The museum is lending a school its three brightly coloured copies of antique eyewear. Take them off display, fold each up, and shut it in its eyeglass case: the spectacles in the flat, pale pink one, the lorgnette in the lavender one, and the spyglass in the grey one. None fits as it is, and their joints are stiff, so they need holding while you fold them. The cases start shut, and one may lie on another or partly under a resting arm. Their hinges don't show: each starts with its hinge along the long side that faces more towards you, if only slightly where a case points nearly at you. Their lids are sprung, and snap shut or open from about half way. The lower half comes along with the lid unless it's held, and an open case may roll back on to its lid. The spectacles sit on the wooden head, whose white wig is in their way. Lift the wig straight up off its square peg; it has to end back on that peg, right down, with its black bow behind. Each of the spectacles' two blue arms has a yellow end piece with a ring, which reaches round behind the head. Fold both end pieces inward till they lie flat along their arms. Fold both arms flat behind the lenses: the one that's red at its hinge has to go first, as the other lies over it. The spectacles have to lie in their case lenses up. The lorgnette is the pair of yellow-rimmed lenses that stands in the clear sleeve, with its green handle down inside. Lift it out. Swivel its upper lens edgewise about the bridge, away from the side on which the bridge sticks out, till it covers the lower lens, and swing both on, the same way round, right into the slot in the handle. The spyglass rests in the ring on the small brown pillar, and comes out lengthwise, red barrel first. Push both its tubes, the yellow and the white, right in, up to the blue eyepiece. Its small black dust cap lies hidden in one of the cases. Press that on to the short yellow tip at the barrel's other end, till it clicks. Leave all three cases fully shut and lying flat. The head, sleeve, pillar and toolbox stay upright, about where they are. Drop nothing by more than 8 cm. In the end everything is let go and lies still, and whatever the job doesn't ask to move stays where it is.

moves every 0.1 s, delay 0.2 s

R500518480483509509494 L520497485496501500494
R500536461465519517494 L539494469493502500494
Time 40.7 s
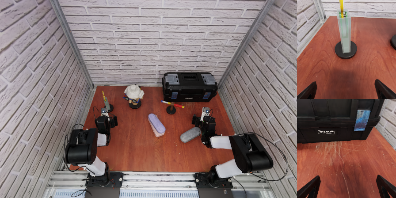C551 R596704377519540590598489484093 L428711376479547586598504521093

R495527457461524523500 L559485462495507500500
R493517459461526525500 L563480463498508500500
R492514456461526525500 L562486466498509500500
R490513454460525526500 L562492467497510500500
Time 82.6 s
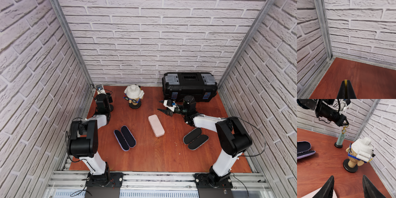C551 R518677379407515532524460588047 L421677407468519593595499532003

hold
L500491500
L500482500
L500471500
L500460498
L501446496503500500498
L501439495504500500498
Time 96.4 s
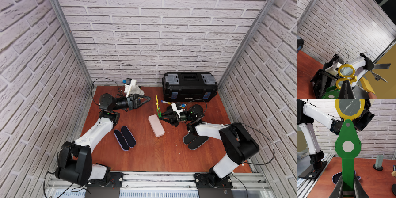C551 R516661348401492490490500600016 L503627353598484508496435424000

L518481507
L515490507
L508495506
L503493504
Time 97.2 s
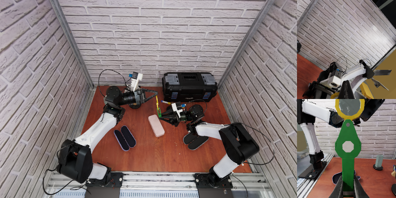C551 R516661348401492491491500600016 L511621356598483511497434425000

L507525490503502500500
R499500502 L508523486505503500500
R499500503 L507517482506503500500
R499500502 L506512480506503499500
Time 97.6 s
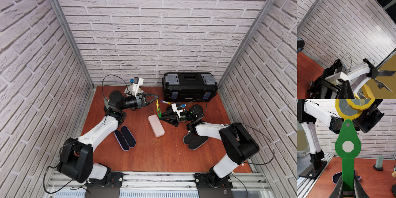C551 R516661348401492490490498599016 L512629356598484513498432427000

R499500503 L505506481506503499500
R499499503 L505502479506504500500
R499500503 L503493481508504499500
R499500503 L500487484508503499500
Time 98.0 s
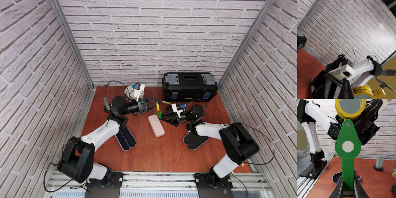C551 R516661348401492489489498599016 L514637354598484515500430428000

R500500502 L499485486508503498500
L499485486508504498500
L492475491508504498500
L484464497508504498500
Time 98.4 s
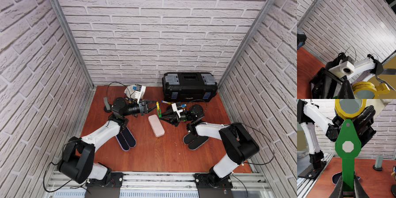C551 R516661348401492490490498600016 L515638354598485515500430428000

L481456490508504498500
L481449481508504498500
R500503499 L491458462507504498500
R500502498 L499470451505504499500
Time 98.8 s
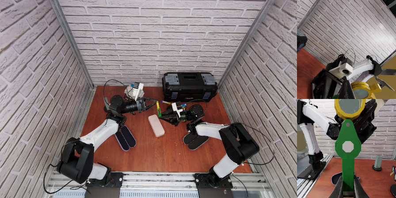C551 R516661349401492491491499600016 L511633355598484515500431428000

R500501497 L508493460502503500500
R500500497503499501490 L513514476
R501500497503499501490 L513524497496498502500
R501500497503499501490 L510523507496497502500
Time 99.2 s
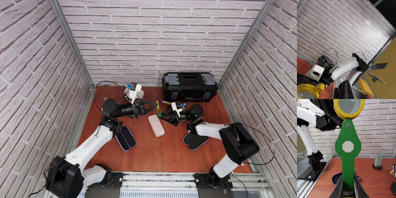C551 R516661349401492492492502600016 L511622339598480507493439421000

R501501497 L505512509498496501500
R500502497 L502506508499497501500
R500503497 L501503505
R500504498 L501503505
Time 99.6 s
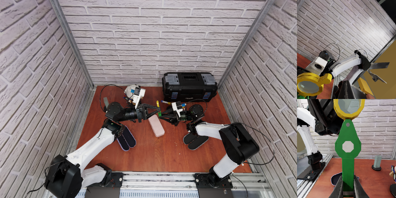C551 R516660349401491492492499600016 L514628338598482508495436424000

R500503499 L500503504
L501503504
L501502504
L500502503
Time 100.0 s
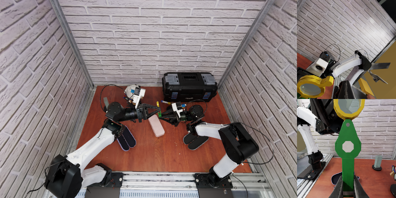C551 R516661349401491492492499600016 L514628339598482509495436423000

hold
hold
hold
hold
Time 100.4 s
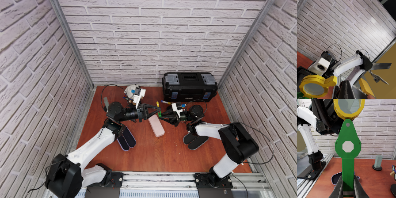C551 R516661348401492491491499600016 L514629339598483509496435424000

hold
L499498512
L498497525
L497497534
L495495535
R500500498 L495498532503501498500
R499498496 L497505532503501498500
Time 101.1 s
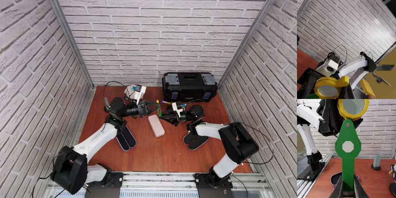C551 R517661350401491494493501600016 L514631347598485510497434425000

R499497496502498500490 L499516528
R499496496503498500490 L501523525
R499496496503498500490 L503530515
R499495498503499501490 L505534507
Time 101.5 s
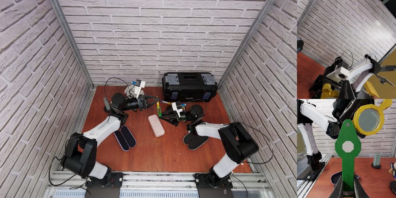C551 R517662350401492494493502600016 L514634357598483510496436423000

R499495501 L505534495
R499494501 L506536487
R500495502 L507533480
R500495503 L509528475
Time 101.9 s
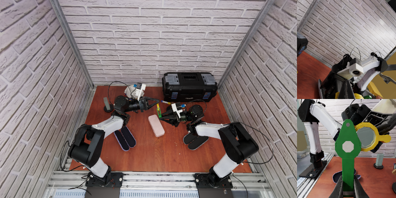C551 R517663348401493490490501600016 L514643361598482510497436423000

R500495503 L507519474
R500497503 L505511474
R500497504 L502503478
R501497504 L503500478
